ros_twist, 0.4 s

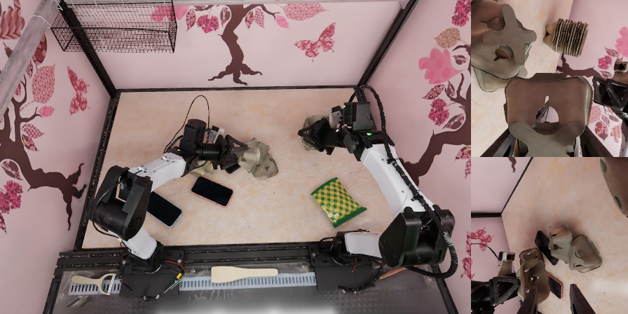R 341 -201 213, 51 57 -64, -27 -60 -75, 28. L 317 9 149, 14 -92 -38, 21 -35 91, 59. Camera -126 47 917, 49 -2 -87, -4 -100 0

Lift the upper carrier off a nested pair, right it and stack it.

right_twist: {linear: {x: -0.073, y: 0.103, z: -0.007}, angular: {x: 0.69, y: 0.06, z: 0.13}}
right_gripper: {position: 0.027}
left_twist: {linear: {x: -0.027, y: -0.003, z: 0.000}, angular: {x: -0.54, y: 0.25, z: 0.08}}
left_gripper: {position: 0.055}
